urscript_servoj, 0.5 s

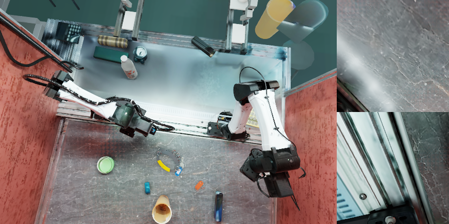R joints 75 61 42 -72 -5 2, 28 -166 88, -8 -2 -100, 95 -31 -7, 92. L joints 17 58 61 -83 1 -42, 157 351 181, 16 3 -99, 85 -52 12, 58. Camera 123 11 949, -19 -3 -98, -14 99 0
servoj([1.3110, 1.0727, 0.7362, -1.2639, -0.0814, 0.0320]) # right
rq_move(2) # right
servoj([0.3008, 1.0065, 1.0616, -1.4504, 0.0172, -0.7252]) # left
rq_move(95) # left

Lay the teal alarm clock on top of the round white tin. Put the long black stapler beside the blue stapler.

servoj([1.6134, 1.1108, 0.7836, -1.2641, -0.1444, 0.1042]) # right
rq_move(0) # right
servoj([0.7099, 0.9500, 0.9780, -1.4954, -0.1193, -0.7003]) # left
